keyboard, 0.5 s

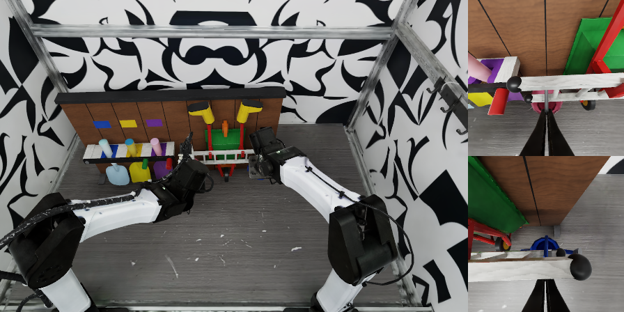R 104 717 532, -2 83 56, 100 0 3, 4. L -124 721 521, -3 51 86, 100 1 3, 5. Camera 870, 1 78 63, 100 -2 0

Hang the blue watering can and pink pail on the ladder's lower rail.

R> a3 r1 w1 x4 L> x5
